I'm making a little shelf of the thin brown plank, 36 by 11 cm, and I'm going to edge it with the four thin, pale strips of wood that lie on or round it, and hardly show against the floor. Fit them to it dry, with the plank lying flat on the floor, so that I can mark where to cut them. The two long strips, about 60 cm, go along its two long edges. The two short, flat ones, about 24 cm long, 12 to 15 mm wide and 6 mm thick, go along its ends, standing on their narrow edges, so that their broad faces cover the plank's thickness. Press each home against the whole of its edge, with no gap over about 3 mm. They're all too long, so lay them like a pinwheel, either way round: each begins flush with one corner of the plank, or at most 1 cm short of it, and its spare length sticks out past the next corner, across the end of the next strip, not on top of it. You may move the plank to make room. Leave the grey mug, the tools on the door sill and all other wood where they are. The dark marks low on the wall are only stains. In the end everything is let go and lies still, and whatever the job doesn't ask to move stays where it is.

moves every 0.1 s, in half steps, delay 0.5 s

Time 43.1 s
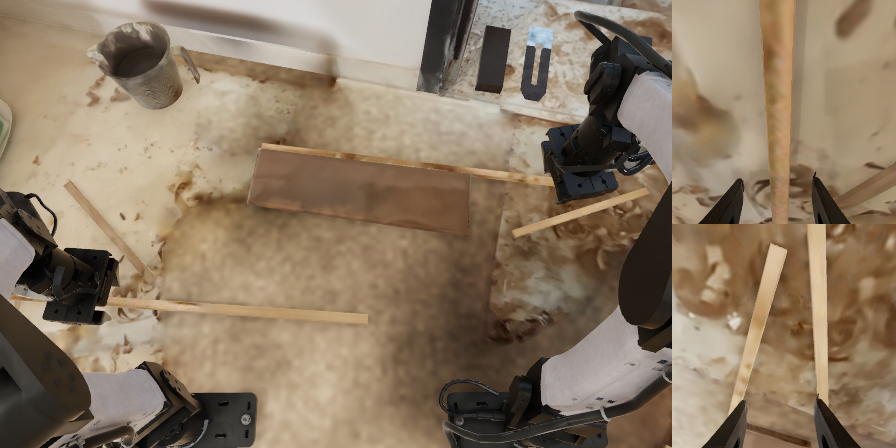C566 R578665332503600506518505402045 L407676294500600500508500600047

R519514494502494500500 L502502500498500498500
R521516492500494500500 L502502500
R521514492
R519514496502496500500 L500500502
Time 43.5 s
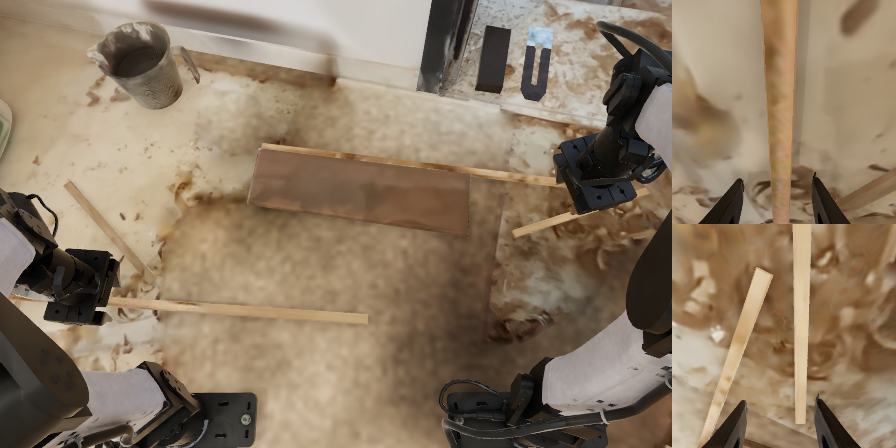C566 R581666330503600506525505403045 L407676294500600501508500600047

R515512496
R510508499
R510506501
R510504503
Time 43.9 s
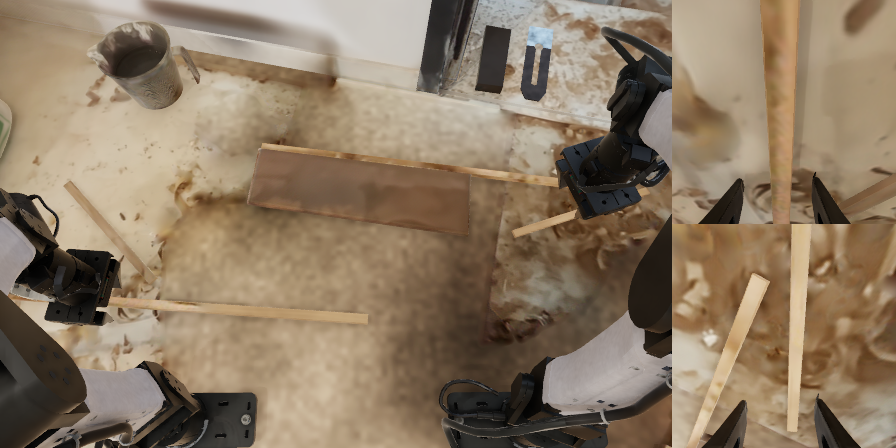C566 R583667329503600506529505405045 L407676294500600500508500600047

R508504503
R508504503
R506504501
R502504500
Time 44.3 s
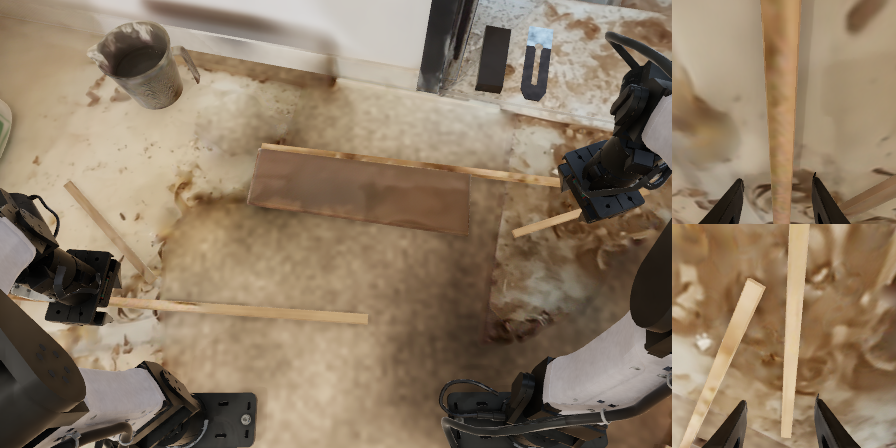C566 R584668328503600506531505405045 L407677294500600499508500600047

R500504500
R498504500
R498504500
R498504500
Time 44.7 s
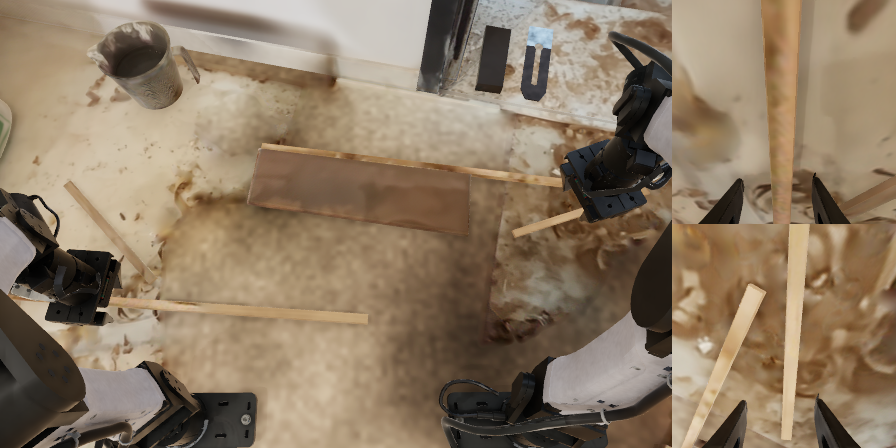C566 R585668329504600507531505405045 L407677294501600499508501600047

R500504500
R500504500
R500504498
R500504500
R500504500
R500506498 L500500500500500500460
R500506498 L500500500500500500460
R498510498 L500500500500500500476
R498512498496500502500 L500500500500500500487
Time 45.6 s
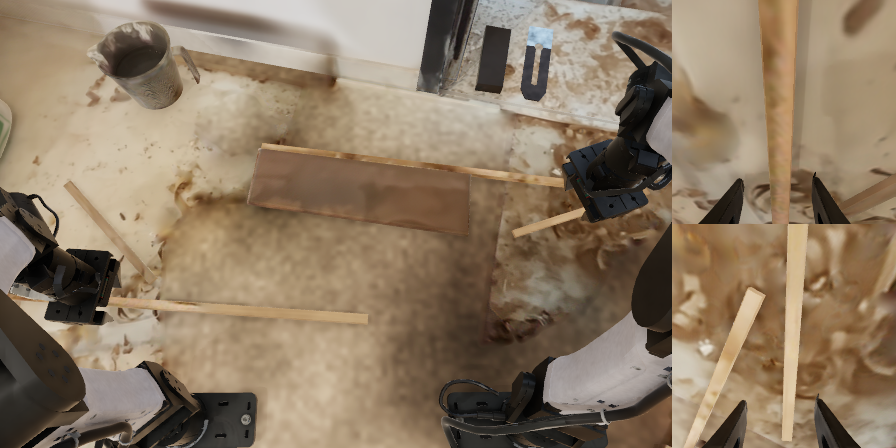C566 R585668329503600507530506405045 L407676294500600500508500600047

R498512496 L500500500500500500487
R498510498 L500498500500500500487
R500510498496500502500 L498488504502500500490
R500512498 L495478509506500499490
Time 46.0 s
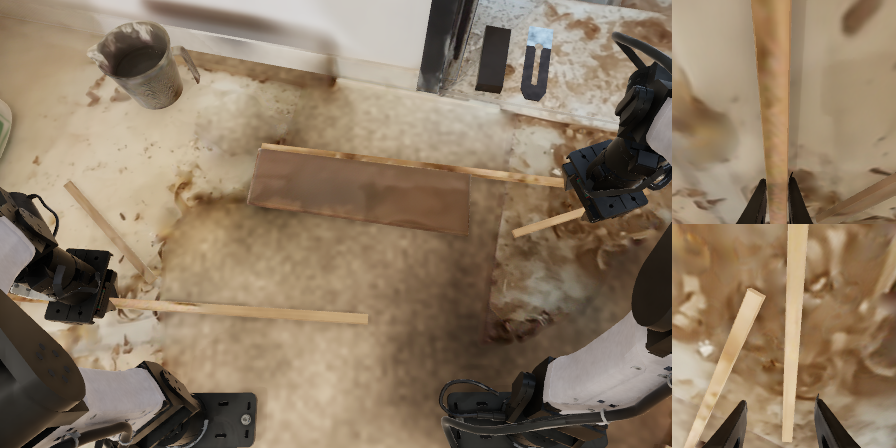C566 R585669329503600507530506405045 L407676294501600500508500600014

R500512498 L503460523508502499490
R500508500498500500500 L514446532510504499490
R500508500 L534446550510504501490
R498510498496500502500 L553454563510504503490
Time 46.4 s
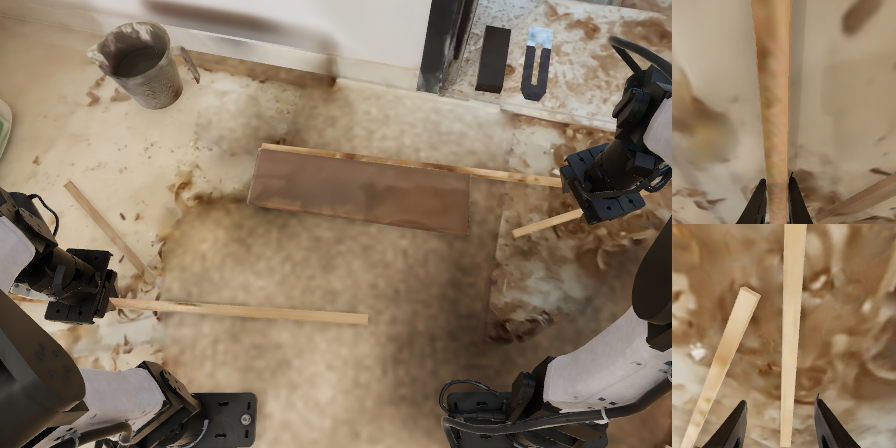C566 R585671328503600505530504405045 L406676295500600500508500600014

R498510498 L558468557506502503490
R498508498 L560480552
R498506498 L562486554502498500490
R500506498 L568494556
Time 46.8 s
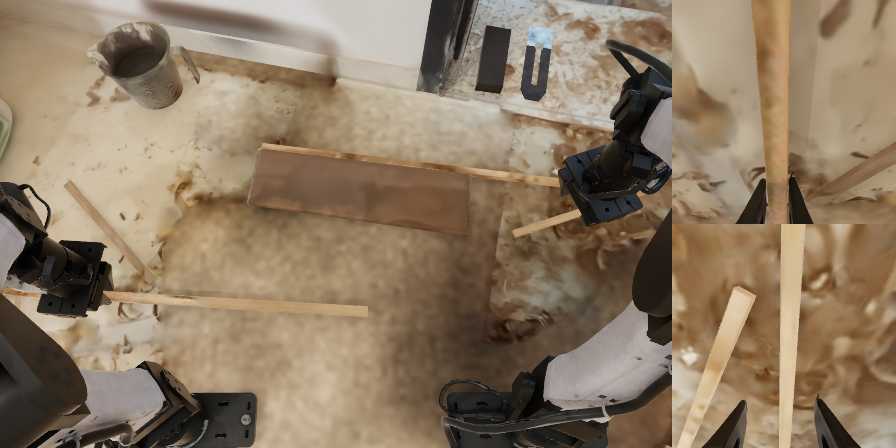C566 R585673328502600504530503405045 L409669300501600502511498599014

R500506498 L552500538
R500506498498500502500 L552502536496496500490
R498506498 L555500545
R498508498496500502500 L566500554496500502490
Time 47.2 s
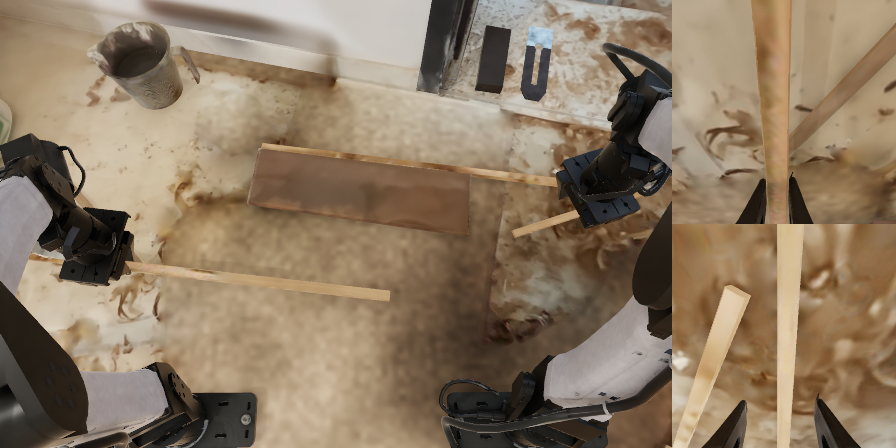C566 R585674328502600503530502405045 L419666310501600504515496599014

R500504498 L548500536
R500504500 L546504534496498502490
R500502502 L544508534
R500502502 L548510536498502504490
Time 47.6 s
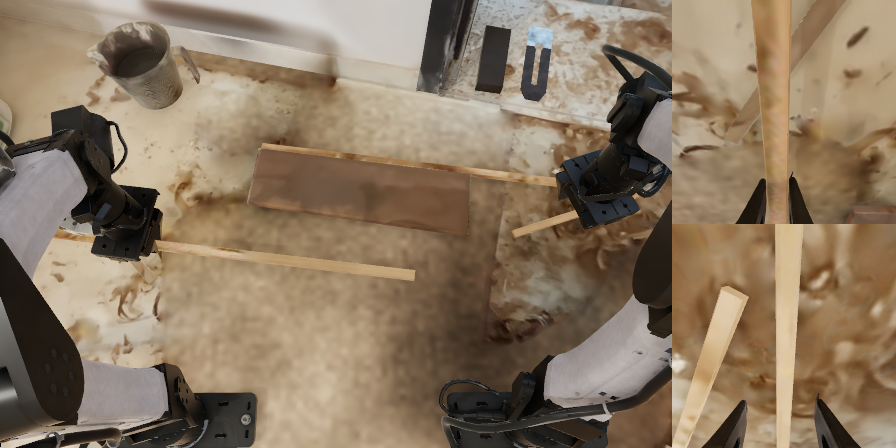C566 R585675328501600502530501405045 L427666317501600503515496599014

R500502502 L541510529
L528506521
R500502502 L520508517
L518510514498500504490
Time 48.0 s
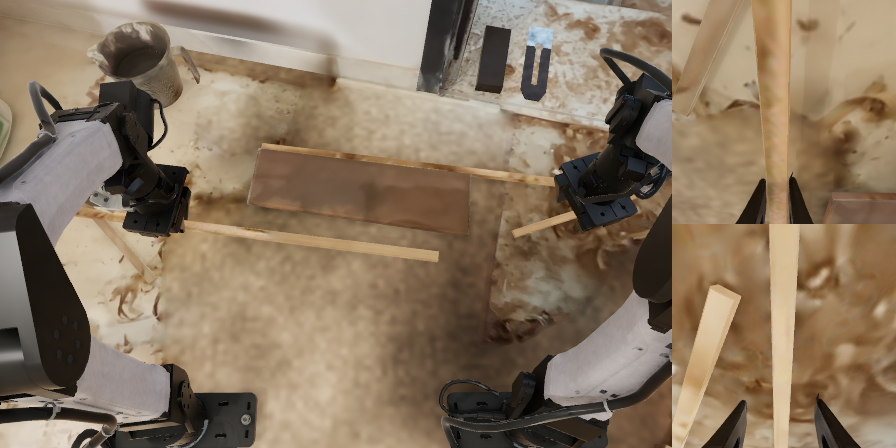C566 R585676327501600501530500405045 L436667324502600502516498599014

R500504500498500500500 L516510514
L514510514
L515508512
L514508514
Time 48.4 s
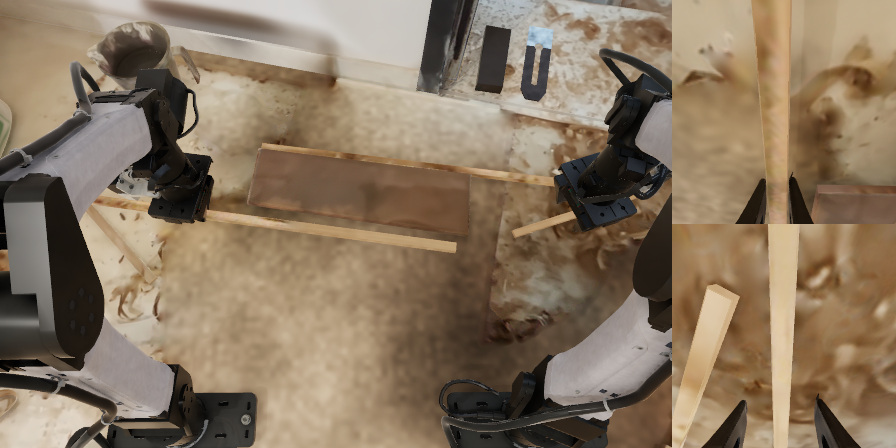C566 R585676327501600501530500405045 L442669328502600500517500599014

L516508514
R500500502 L513506512502504504490
L509504507
L503502504
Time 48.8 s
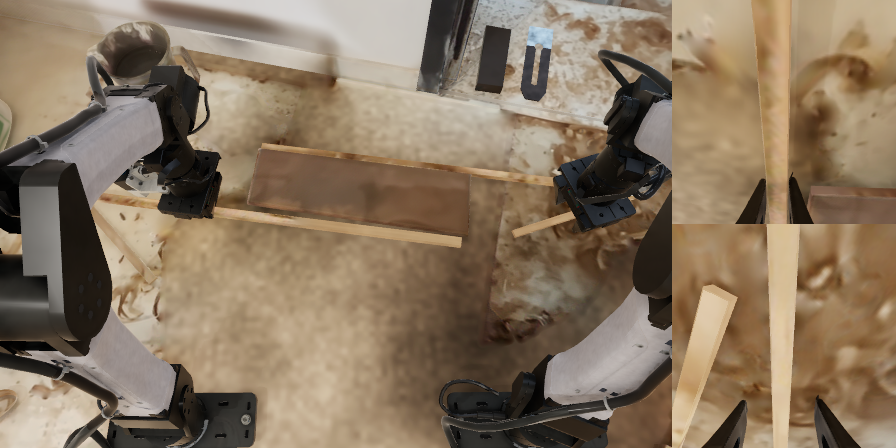C566 R585677327500600500530500405045 L444670330502600499516501599014

L502502504
L502502504
hold
hold
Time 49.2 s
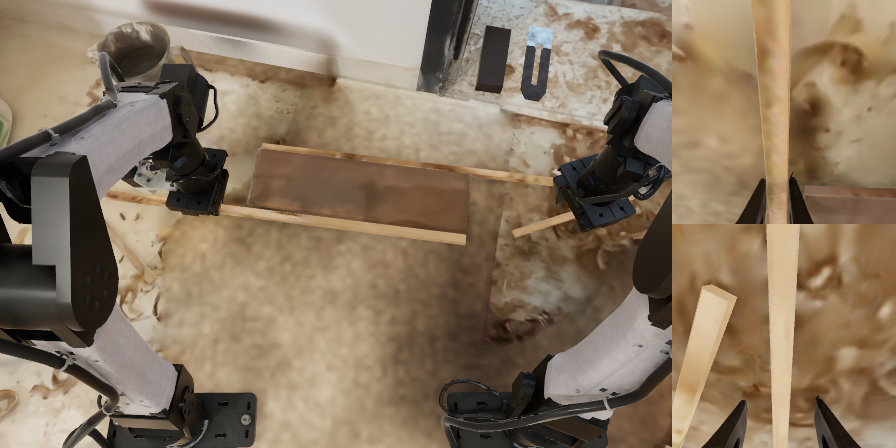C566 R585677327500600500530500405045 L445671331502600499517501599014

hold
hold
hold
L502506502
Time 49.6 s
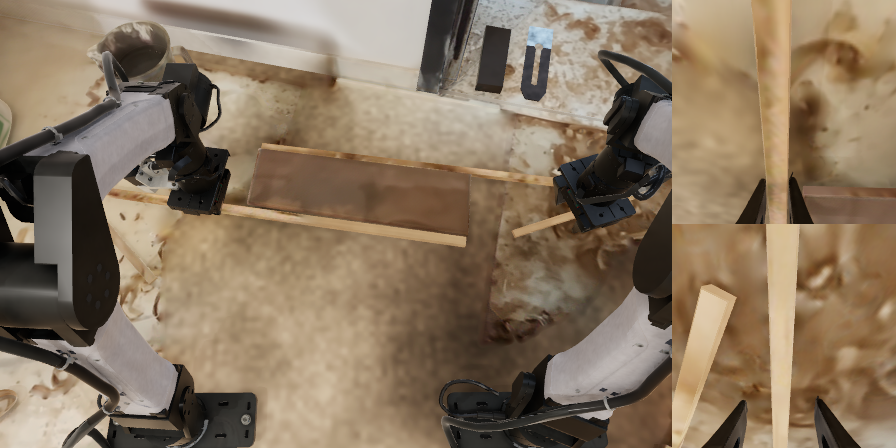C566 R585677327500600500530500405045 L445671331500600499518501598014

L503512504
L505518507500500498490
L505520507
L503516504
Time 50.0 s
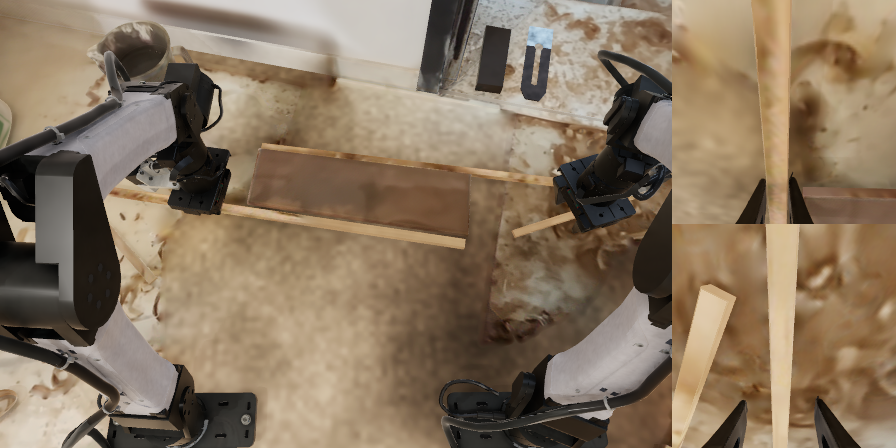C566 R585677327500600500530500405045 L445671331500600499518501598014

L503512504
L505508509
L506506515
L506506515
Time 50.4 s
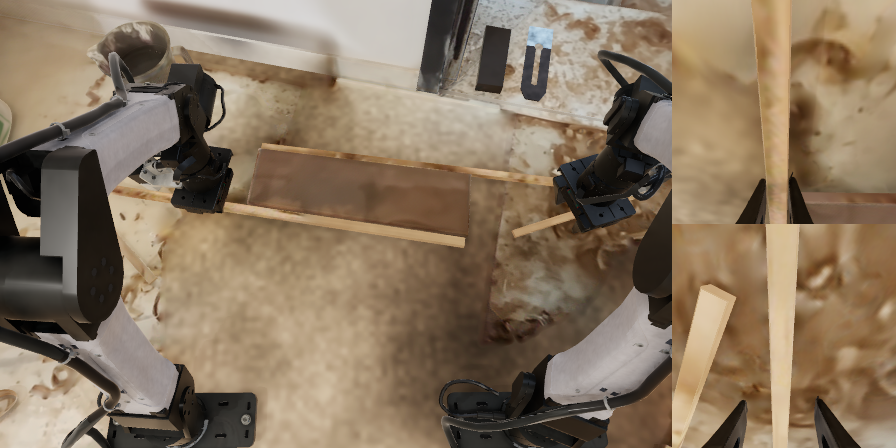C566 R585677327500600500530500405045 L446673333500600501518499598014

L507504513
L505502509
L501500506
hold
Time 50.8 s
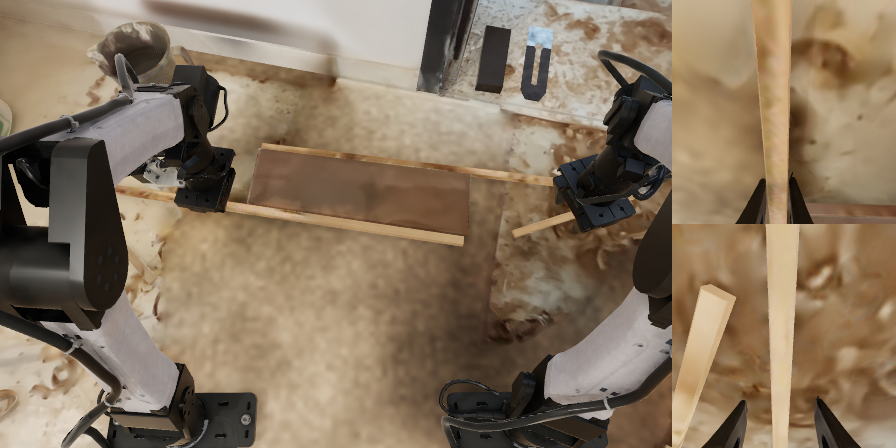C566 R585677327500600500530500405045 L446675335500600500518500598014

hold
hold
R500498500500500500460 L500498500500500498521
R500498500500500500460 L500498500500500498521
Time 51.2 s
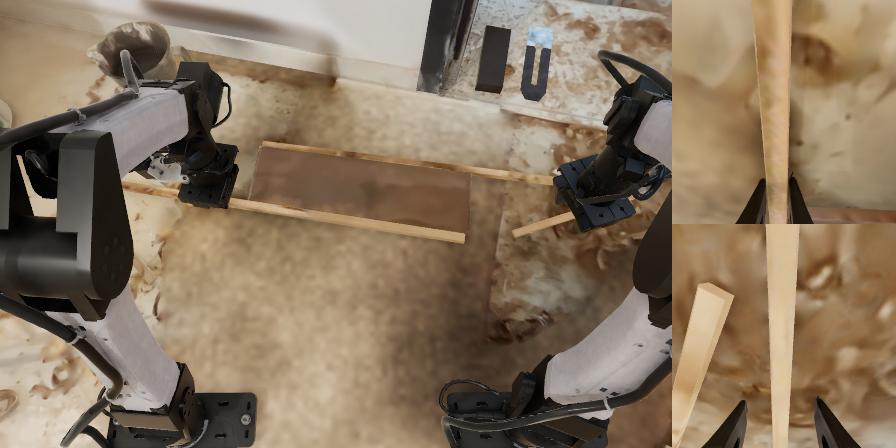C566 R585677327500600500530499405045 L447676336500600500519500598014

R500498500500500500477 L500500500500500498516
R500498500500500502489
R500500500500500502489
R498500500500500502489
R496502498 L502500498
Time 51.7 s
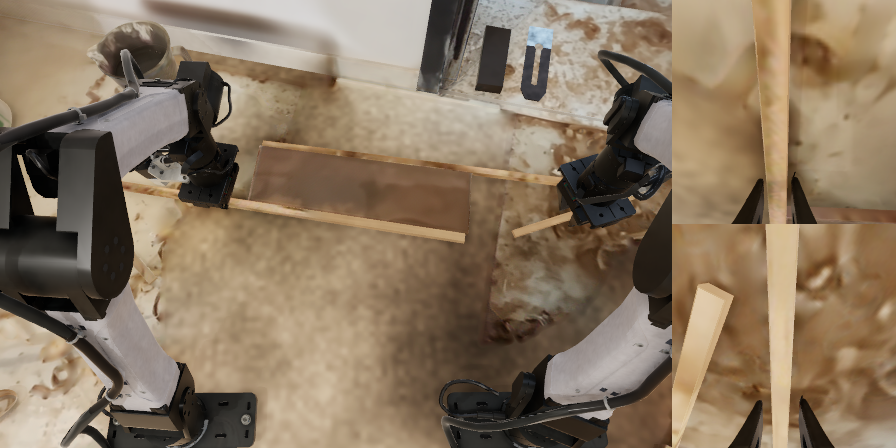C566 R585677327501600500530500405011 L447676337500600500519500598033

hold
R498500498 L500488500502500498500
L500478502506500499500
R498488502502498500490 L503456504512504497500
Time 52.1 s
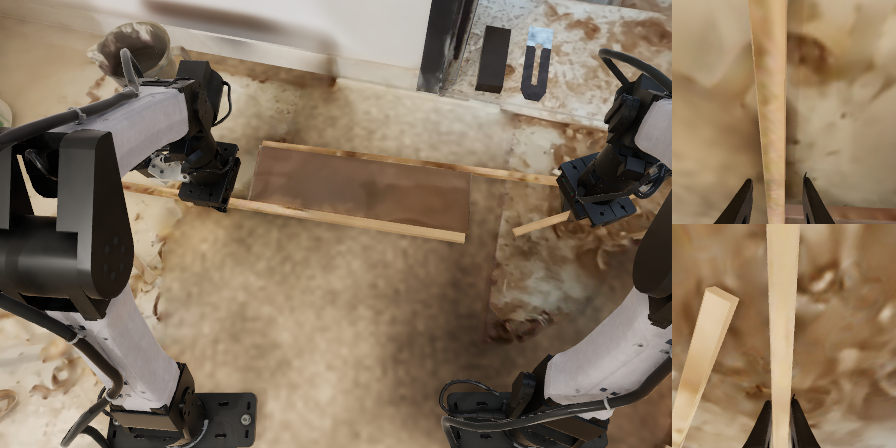C566 R585677328501600500530500405011 L447676337501600500519500598034

R498478504506498499490 L505434509519506496500
R489454507512492501490 L513420510525518493500
R481432510518488504490 L521418509525528491500
R458418513525476511490 L530430502524540489500
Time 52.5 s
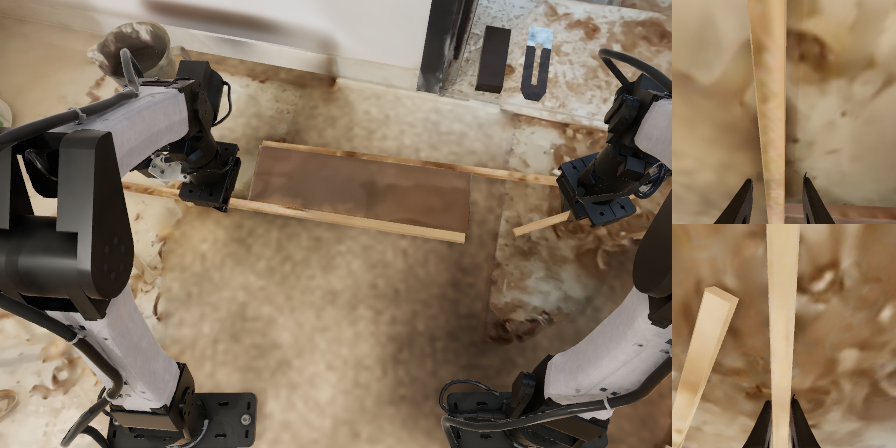C566 R585677328501600500530500405011 L447675337501600500519499598034

R440416515528468515490 L537440496522546488500
R448440512523472513490 L531458494515538492500
R435458508520470517490 L538466488515538492500
R419470500520468519490 L544470489515542490500
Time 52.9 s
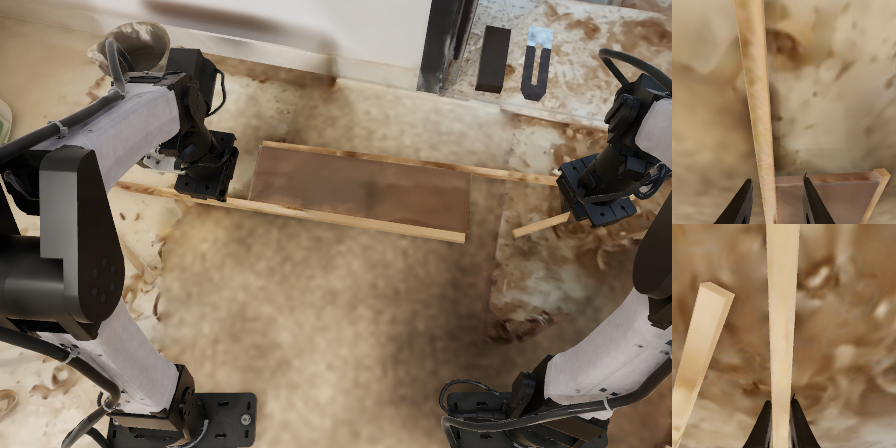C566 R584673327499600501532502405011 L449665340506599512525487596034

R426476497516472518490 L538474488513536491500
R417478490516470520490 L542472489515538492500
R413480490518466520490 L546472489517542490500
R421484490516470518490 L542474489515536492500
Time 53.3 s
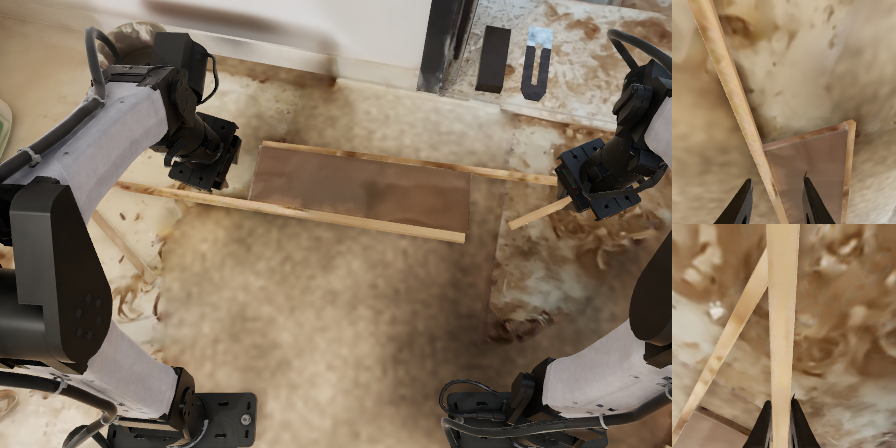C566 R578665329493599510541512410011 L453660341512598518538478590034

R420480494518470520490 L544472487517538490500
R412480494519468522490 L546472487517542490500
R423482491518472518490 L540476487515536492500
R418480492518470520490 L544472487517538490500
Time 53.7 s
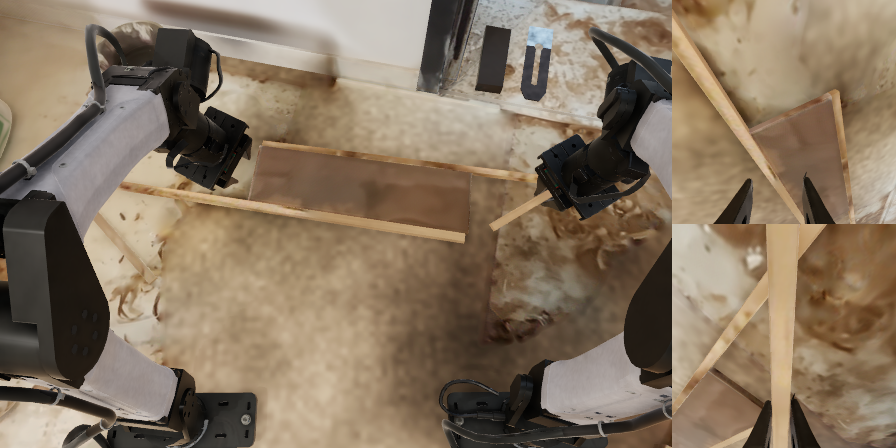C566 R566663328483598514552521417011 L459656341520595523552470580034

R412480492519466522490 L548470490520542488500
R423482491516470520490 L542472487517536490500
R419480488517470522490 L544472487517540490500
R413478490519468522490 L548468488519542490500
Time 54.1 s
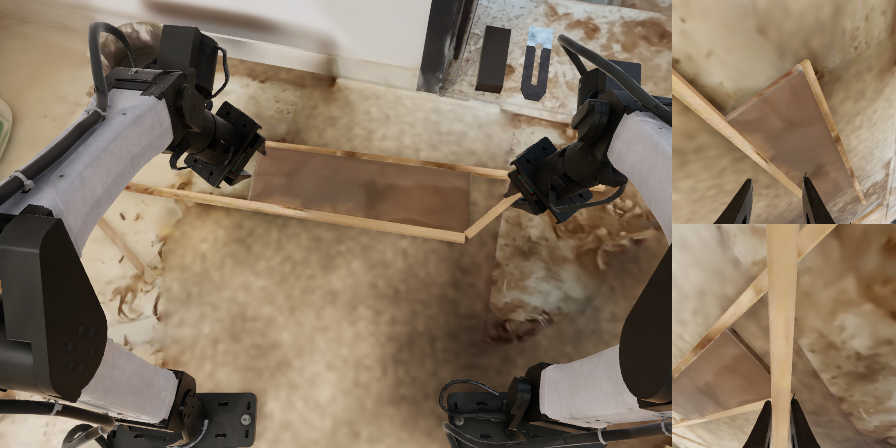C566 R554661328471594518562533428011 L465653341530592526563460566034

R423480487516472520490 L542470489517536490500
R419480484515470522490 L545464491522538488500
R415478486519468522490 L549458496524542487500
R425480483516470520490 L545460495522538488500
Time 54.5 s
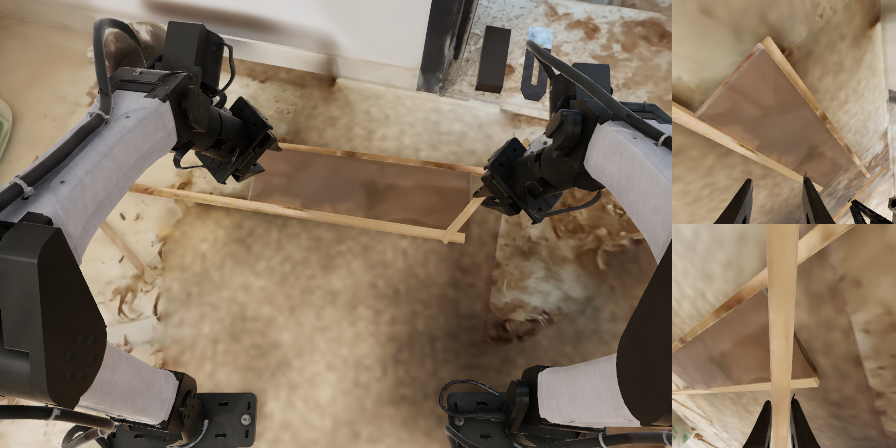C566 R544660328462591519567541438011 L471651341538589526570454554034

R422478481515470522490 L549456498524540489500
R415478484517468524490 L552452500526542487500
R426480481515470522490 L546458501524536489500
R422480479514470522490 L546460501522540486500
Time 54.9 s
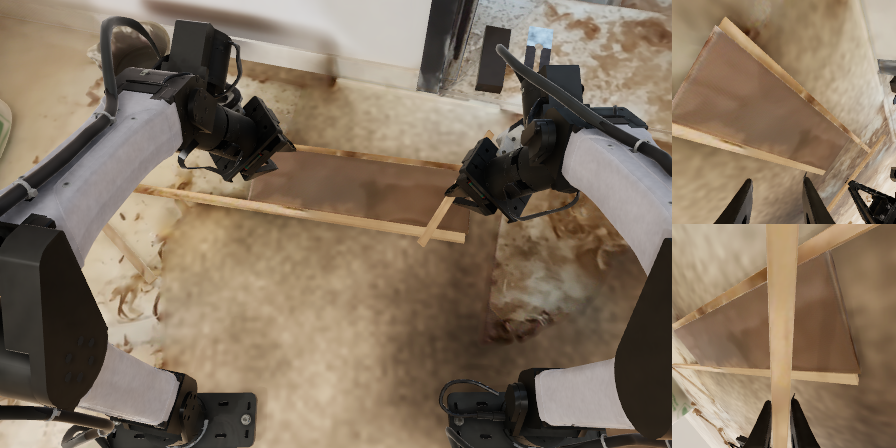C566 R531658328450585519571552453011 L477648340548584524576446537034

R416482480515466524490 L550462500522542486500
R428486479512470522490 L544470499520538488500
R432488476508474519490 L549484494515536490500
R436488480506476517490 L551494494515532492500
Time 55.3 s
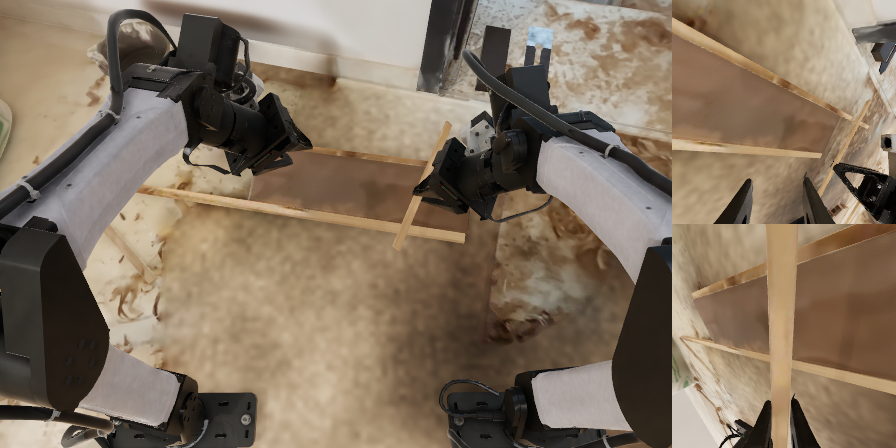C566 R519656328441578518572562468011 L483644341556579523578440519034

R446490479504480515490 L545494495513526493500
R459488485501486512490 L541502495509518493500
R469480492501490510490 L535510496507512495500
R468478494501492508490 L533518492504510497500
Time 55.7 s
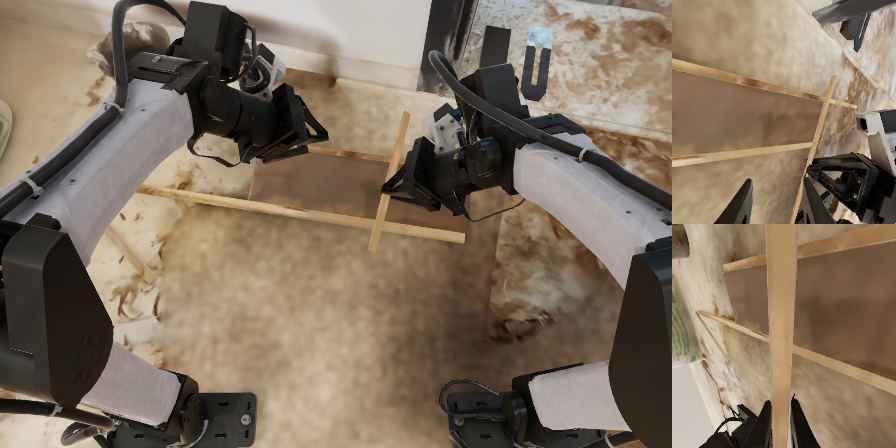C566 R510653328433573516570569481011 L488641341563575520576435503034

R472474499503494508490 L528526485498508498500
R478478497501496506490 L518528482494506499500
R482480498501496506490 L514530484492504501500
R482478498501496506490 L512528483494502501500
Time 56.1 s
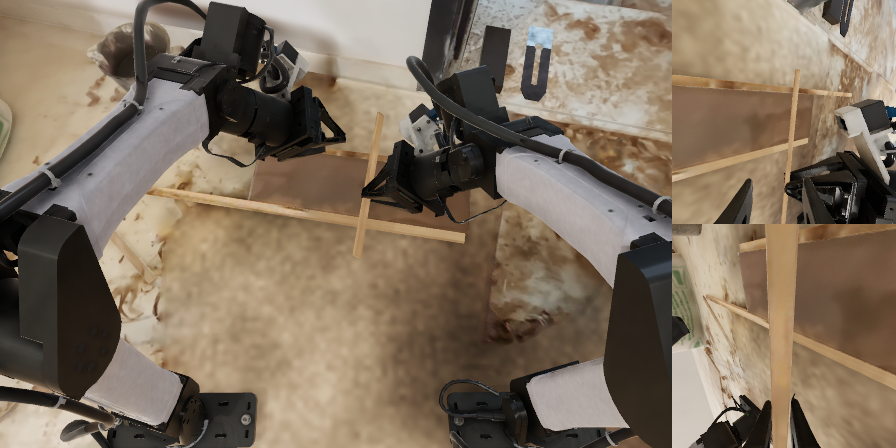C566 R503652326429570512569572488011 L495641342567571520574433491034

R482480498501496506490 L514530484
R482480498501496506490 L512530483494502501500
R482480496 L512530485494500501500
R484482496 L506528487494500501500
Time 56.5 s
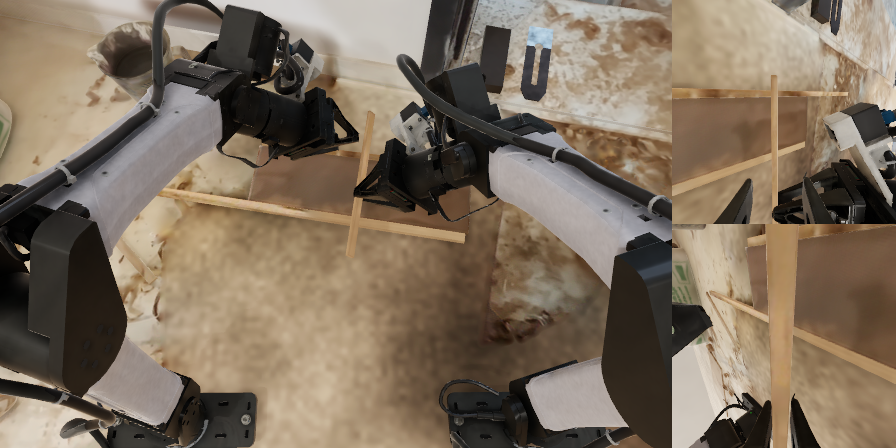C566 R501651327429569511568572488011 L498642342568571519573433488034

R489486495 L502524486494500503500
R491488495 L499522488494500503500
R491488495 L499520488
R491488495 L499520488
